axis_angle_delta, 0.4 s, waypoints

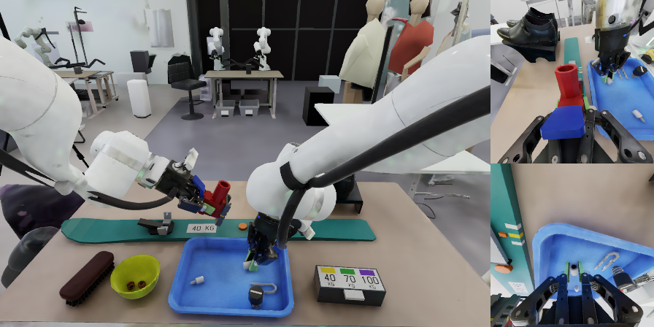R 413 -13 18, -11 32 -94, -95 -31 0, 18. L 548 108 107, 4 -81 -59, -100 -5 0, 45. Camera -99 1 590, 88 1 -47, 1 -100 0

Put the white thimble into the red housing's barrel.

right position: 0.5 0.0 5.5; rotation: 0.51 -0.42 0.75 16.4; gripper: 0.0
left position: 0.0 0.0 -0.1; rotation: 0.99 0.14 0.04 0.6; gripper: 0.5
